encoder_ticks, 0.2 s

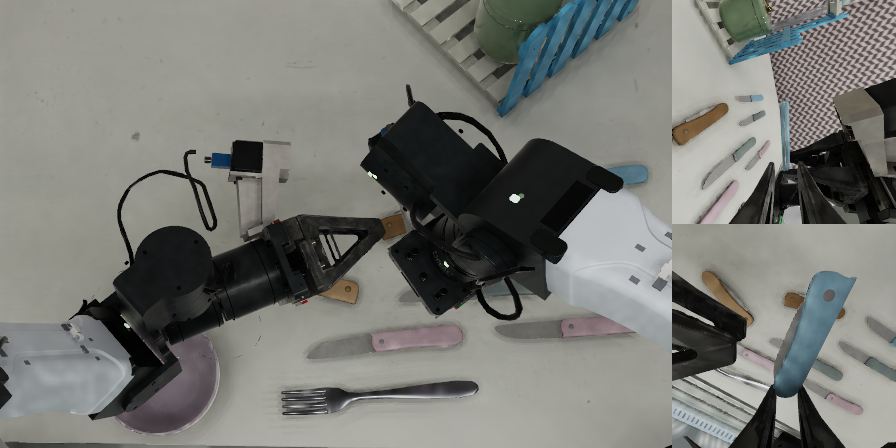R joints 47 87 69 -61 4 12, 214 -85 124, 18 10 -98, 60 -80 3, 20. L joints -46 93 21 65 19 -73, 236 -21 132, 42 -90 -12, -17 -21 96, 21. Camera -2 -3 853, 32 1 -95, 1 -100 -1
2584,3040,2835,1355,2097,2180,20,1523,3111,2282,2792,2261,1218,21

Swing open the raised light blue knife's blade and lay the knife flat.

2579,3022,2843,1358,2100,2169,0,1511,3152,2296,2856,2266,1215,20
